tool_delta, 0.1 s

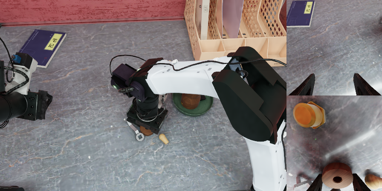R 12 697 358, 1 100 -1, 89 -1 -46, 47. L -275 550 368, 14 72 67, 98 0 -20, 64. Camera 714, 0 83 56, 100 0 0

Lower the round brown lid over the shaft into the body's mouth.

R501500487500500500455 L500500500500500500499
